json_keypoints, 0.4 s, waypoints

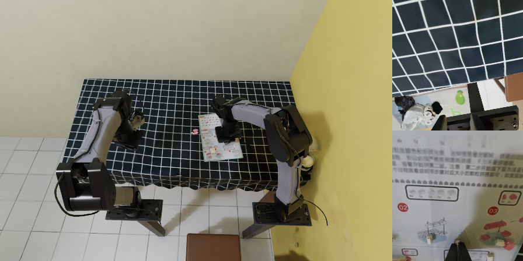R 300 -83 16, -1 -1 -100, 19 -98 1, 3. L 201 292 137, -1 0 -100, -25 -97 0, 25. Camera -174 30 879, 52 2 -85, 3 -100 -1
{"right": {"points": [300.9, -82.5, 136.2, 298.0, -72.4, 16.1, 302.3, -94.5, 16.2]}, "left": {"points": [202.0, 292.3, 257.0, 195.1, 270.4, 137.1, 206.6, 314.4, 137.0]}}

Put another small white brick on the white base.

{"right": {"points": [278.4, -51.0, 177.5, 274.3, -43.0, 57.4, 278.4, -62.7, 57.7]}, "left": {"points": [202.0, 292.1, 257.0, 195.0, 269.8, 137.1, 206.7, 314.5, 137.0]}}
